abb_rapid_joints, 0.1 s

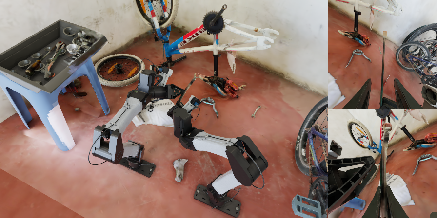R joints 66 74 39 29 42 44, 256 92 255, 91 41 -8, 27 -72 -65, 13. L joints 3 52 49 -18 43 -22, 295 111 295, 72 -64 -28, -40 -70 59, 45. Camera -431 -162 983, 62 30 -72, 43 -90 -1
T_ROB_R: MoveAbsJ [65.9,73.8,38.6,29.2,41.6,44.3], vmax, fine, tool0;
T_ROB_R: g_MoveTo 12.7;
T_ROB_L: MoveAbsJ [3.2,52.1,48.8,-18.5,42.7,-22.4], vmax, fine, tool0;
T_ROB_L: g_MoveTo 44.6;

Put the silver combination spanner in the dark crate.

T_ROB_R: g_MoveTo 0.0;
T_ROB_L: MoveAbsJ [3.2,52.1,48.8,-18.4,42.8,-22.4], vmax, fine, tool0;
